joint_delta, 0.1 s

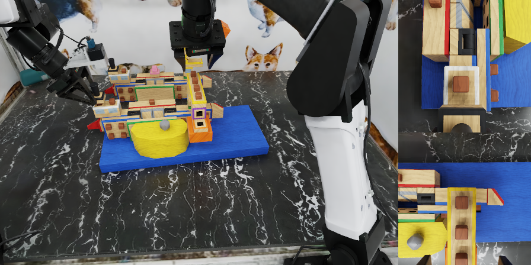R joints 38 118 135 -90 11 33, 357 -58 243, 35 3 -94, 9 -100 0, 51. L joints -2 113 102 -76 32 84, 384 197 150, 3 -54 -84, -100 -6 0, 31. Camera -158 -35 505, 74 -4 -67, -6 -100 0

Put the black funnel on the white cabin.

R500500500500500500501 L500497491509500497469
